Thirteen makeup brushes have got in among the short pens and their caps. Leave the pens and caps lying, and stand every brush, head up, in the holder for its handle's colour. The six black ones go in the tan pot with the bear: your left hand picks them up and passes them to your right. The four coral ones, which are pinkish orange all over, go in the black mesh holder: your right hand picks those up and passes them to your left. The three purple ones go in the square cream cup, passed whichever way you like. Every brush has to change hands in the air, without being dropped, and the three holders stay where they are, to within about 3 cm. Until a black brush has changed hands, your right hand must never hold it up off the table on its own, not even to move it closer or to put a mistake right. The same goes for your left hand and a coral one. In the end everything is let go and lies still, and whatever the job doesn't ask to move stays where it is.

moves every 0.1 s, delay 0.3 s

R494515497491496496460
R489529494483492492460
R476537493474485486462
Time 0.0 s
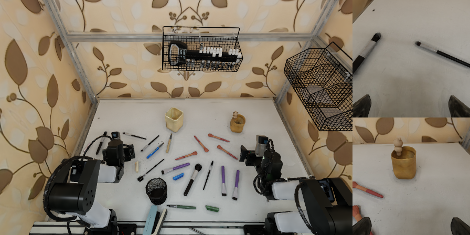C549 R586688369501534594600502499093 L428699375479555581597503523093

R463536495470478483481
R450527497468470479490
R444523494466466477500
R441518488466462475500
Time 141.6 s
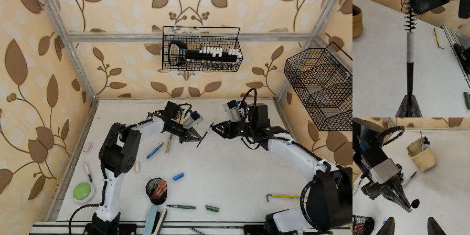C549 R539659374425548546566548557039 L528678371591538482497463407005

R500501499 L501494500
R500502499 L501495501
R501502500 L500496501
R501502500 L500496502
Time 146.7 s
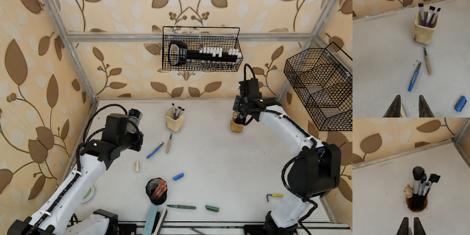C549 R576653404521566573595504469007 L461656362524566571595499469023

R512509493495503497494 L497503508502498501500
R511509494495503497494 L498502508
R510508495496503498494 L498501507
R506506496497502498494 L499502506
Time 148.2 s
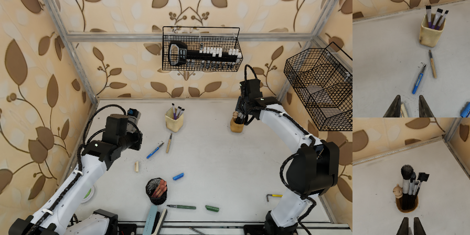C549 R582657405527568568593499464007 L459656364521564574596500472023

R496513520502496505494
R492520516501495505494
R492533512498496505494
R494545508495496505494
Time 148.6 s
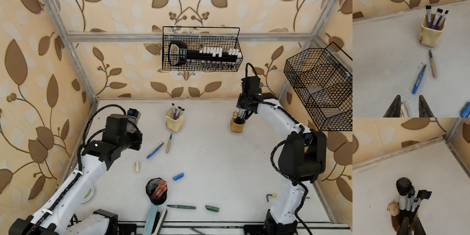C549 R586663414528570566592500462007 L459656364521564574596500472023

R496545503493497504494
R497540500494497503494
R496524501497497503494
R495512501499497503494
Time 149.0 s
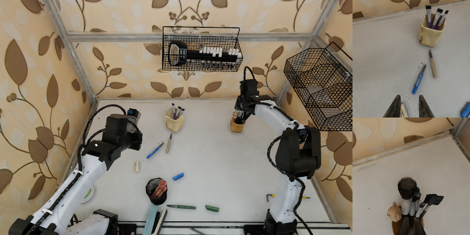C549 R585673416525573563593500463007 L459656364521564574596500472023

R495507503500498503494
R495507502500498502494
R495506502500498502494
R495506502500498502494
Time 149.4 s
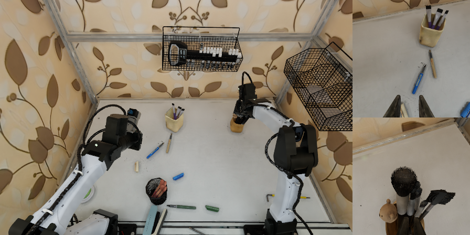C549 R585677416525575561593499463007 L459656364521564574596500472023

R495506501500498502517
R496506501500498502517
R497505500500499501513
R499503500
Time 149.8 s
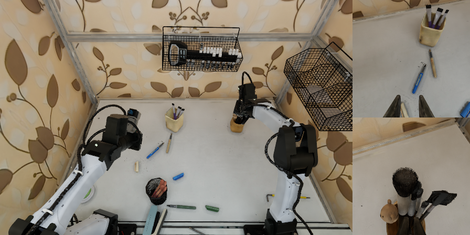C549 R585678416524575562593500464010 L459656364521565573596500472023

R499487493499500500500
R498472486498500499500
R491457479499496499500
R486439476502492500500
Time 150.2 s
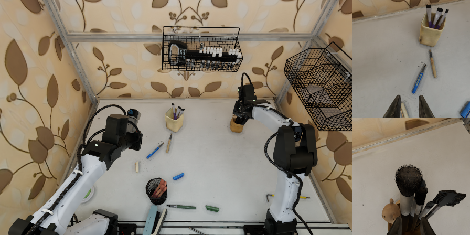C549 R584679416522575562594501465023 L459656364521565573596500472023

R477433467506484500500
R470437458507478500500
R465453438506472500500
R463466426505467499500
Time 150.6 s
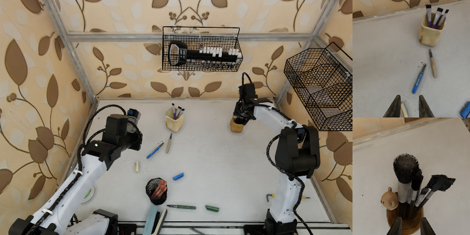C549 R582672411519577561595501469023 L459656364521565573596500472023

R463472419508466499500
R464469421512466499500
R469471432514471500500
R475476444514476501500
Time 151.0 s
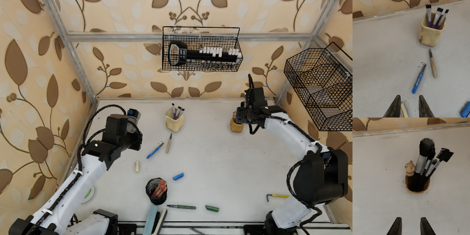C549 R573663388501575566600502497023 L459656364521565573596500472023

R483485463510484501500
R489491475507489500500
R492492489505493500500
R494493494504496500500
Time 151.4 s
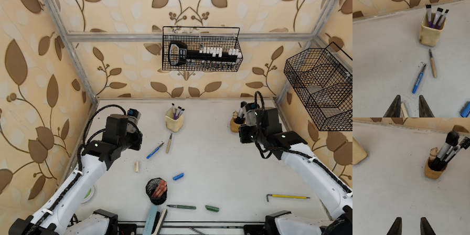C549 R566657367483567572598502521023 L459656364521565573596500472023

R495491497504497500500
R496491498504497500500
R497490498504498500500
R497491497503498500500
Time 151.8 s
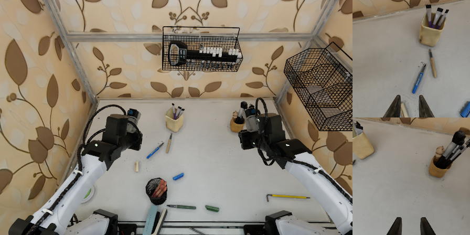C549 R565657365481566572597501525023 L459656364521565573596500472023

R497492498503498500500
R498494499
R499497500
hold
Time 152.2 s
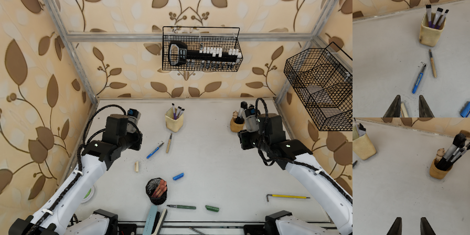C549 R565656364479565573596501526023 L459656364521565573596500472023

hold
hold
hold
hold
